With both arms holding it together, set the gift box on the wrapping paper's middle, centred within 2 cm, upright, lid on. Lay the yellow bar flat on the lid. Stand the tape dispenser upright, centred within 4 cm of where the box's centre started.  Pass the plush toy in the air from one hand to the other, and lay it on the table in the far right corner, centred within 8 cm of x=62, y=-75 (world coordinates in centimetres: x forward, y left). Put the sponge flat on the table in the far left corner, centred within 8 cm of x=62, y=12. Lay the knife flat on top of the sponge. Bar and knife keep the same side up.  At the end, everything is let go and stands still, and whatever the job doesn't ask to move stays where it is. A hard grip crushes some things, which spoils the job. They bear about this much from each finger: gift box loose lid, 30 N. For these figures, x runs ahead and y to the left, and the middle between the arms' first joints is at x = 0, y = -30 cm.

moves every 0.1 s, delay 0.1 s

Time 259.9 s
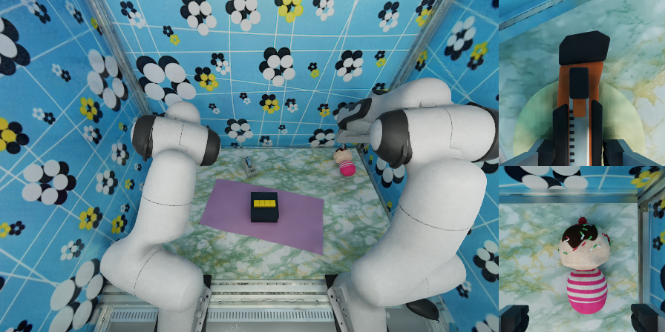C551 R626681423500600500600500500078e593571324 L408710430500600499591499457033e454594344

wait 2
L501500500500500500527
L501500500500500500527
L501500499500500500518
L500500499
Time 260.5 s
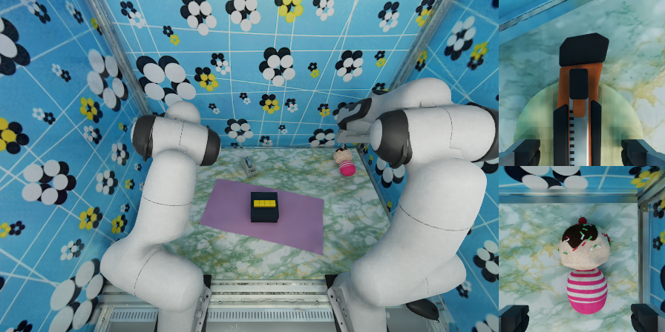C551 R626681423500600500600500500078e593571324 L409710430500600499590500457060e454594344

hold
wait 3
L500491499
L500482499
L501469498
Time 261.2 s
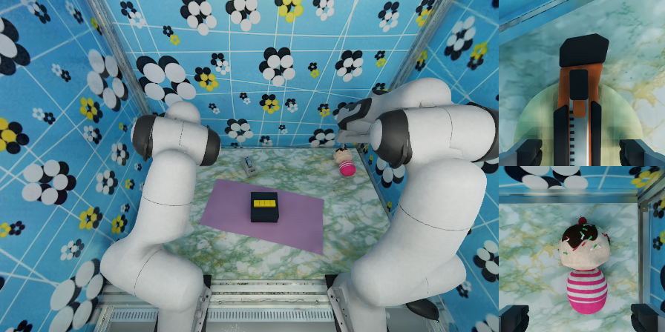C551 R626681423500600500600500500078e593571324 L409710430500600500590500457057e454593343

L501457495
L505449487
L508447478
L512451467
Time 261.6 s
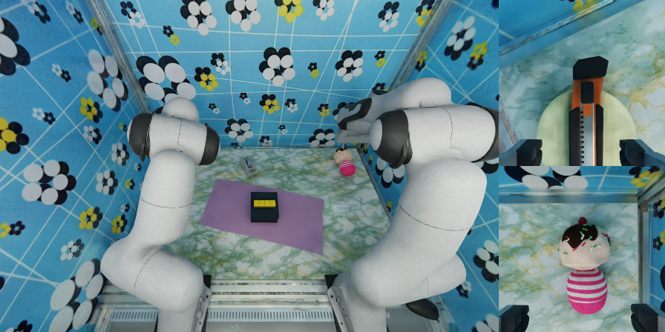C551 R626681423500600500600500500078e593571324 L408702433500600502590501457057e454590341

L515456457497499500500
L517461451496498500500
L518464448496498500500
L518465448497498500500
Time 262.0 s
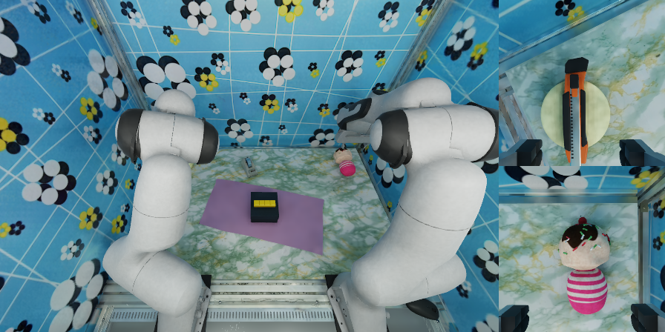C551 R626681423500600500600500500078e593571324 L411690427500600502590501456057e455581333

L518465448497498500500
L518466449
L518466449
L517470452
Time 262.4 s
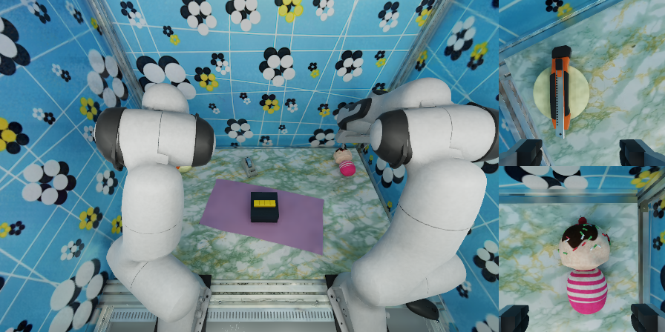C551 R626681423500600500600500500078e593571324 L414681417499600501590501457057e455571322

L517474455
L513483464
L510491473
L507497479
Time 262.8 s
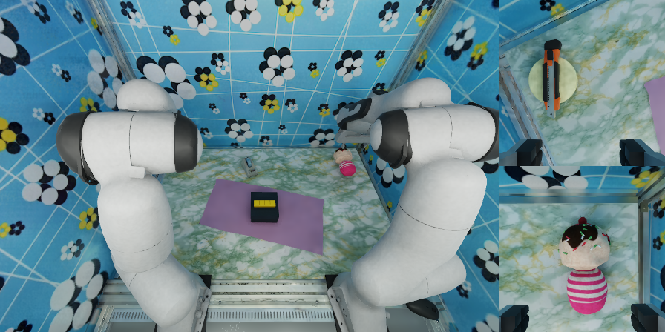C551 R626681423500600500600500500078e593571324 L417673410499600501590501457057e451564311

L504500483
L504501485
L504501486
L504500486
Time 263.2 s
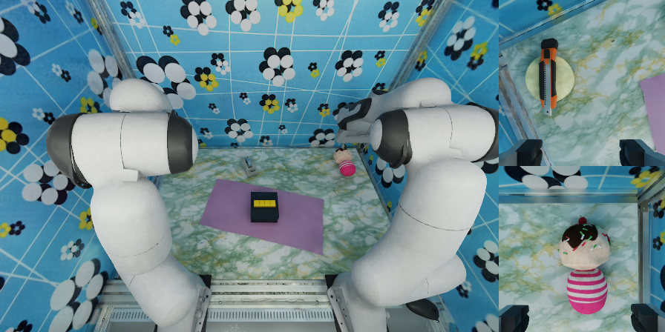C551 R626681423500600500600500500078e593571324 L418673408500600501590500457057e450563309

L504500488
L503499490
L502498490
L501498491
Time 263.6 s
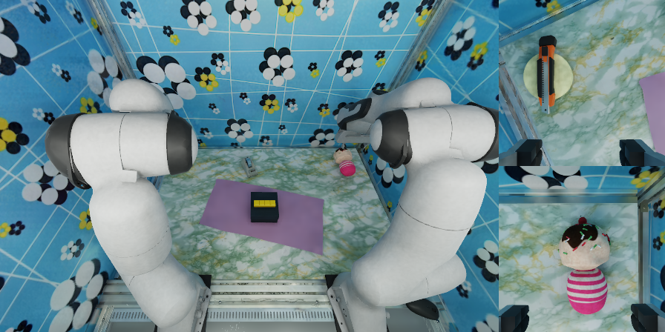C551 R626681423500600500600500500078e593571324 L418673407500600500590500457057e449563309

L502498491
L502498491
L502498491
L502498491
L502498491
L502499492
L502499494
L501499496
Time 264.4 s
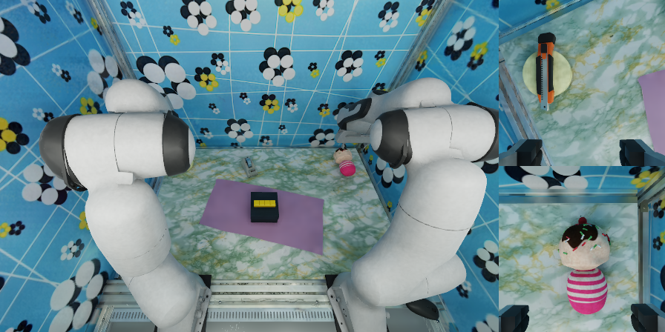C551 R626681423500600500600500500078e593571324 L419673406500600500591500458057e449562308

hold
hold
hold
hold
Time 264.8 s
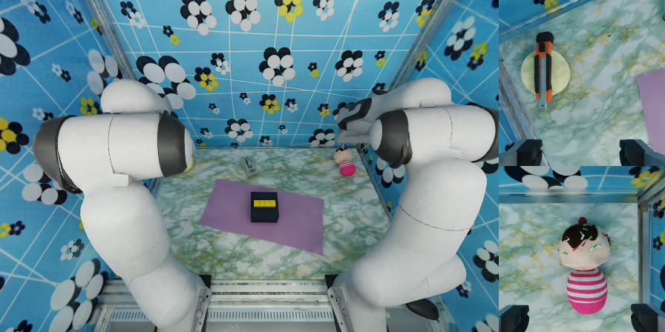C551 R626681423500600500600500500078e593571324 L419672405500600500591500458057e448562307

hold
hold
hold
hold
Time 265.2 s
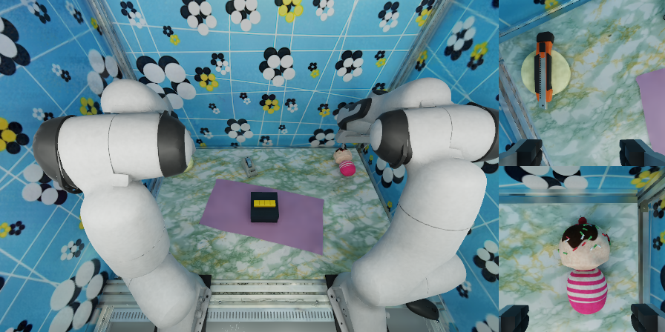C551 R626681423500600500600500500078e593571324 L419672405500600500591500458057e448562306

hold
hold
hold
hold
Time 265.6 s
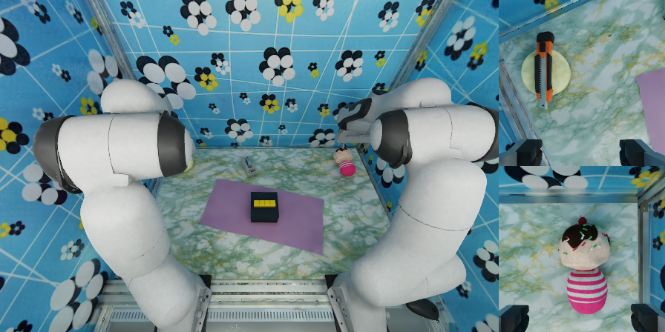C551 R626681423500600500600500500078e593571324 L419672405500600500591500458057e448562306

hold
hold
hold
hold
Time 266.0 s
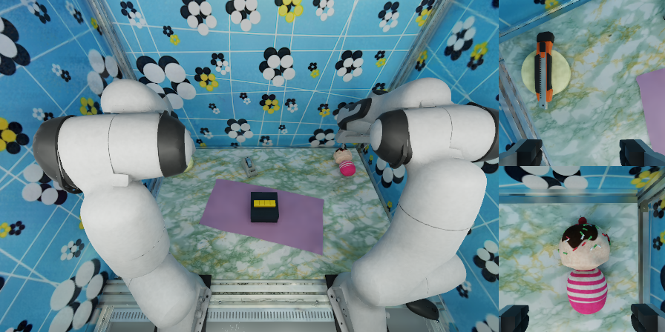C551 R626681423500600500600500500078e593571324 L419672405500600500591500458057e448562306

done
